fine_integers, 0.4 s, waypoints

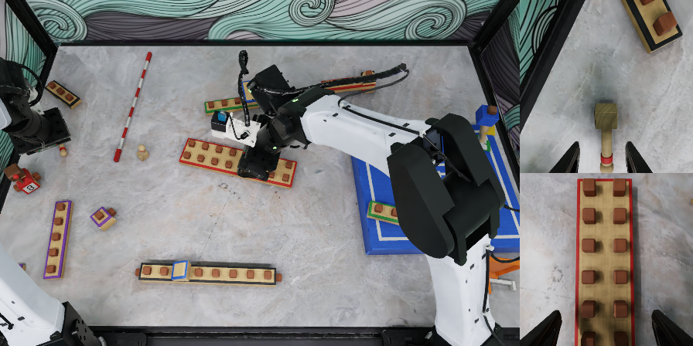R 379 36 43, 11 48 -87, 97 -25 -1, 83. L 430 467 34, 34 18 -92, 44 -90 -1, 43. Camera -3 7 717, 45 0 -89, 0 -100 0
37860,3581,4317,-21849,-16969,-5651,8312,43015,46710,3422,-29079,-6731,-5779,4303

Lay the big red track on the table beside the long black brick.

38250,4961,2690,-21935,-16927,-5856,8366,44693,47490,2797,-28920,-6899,-6312,4240
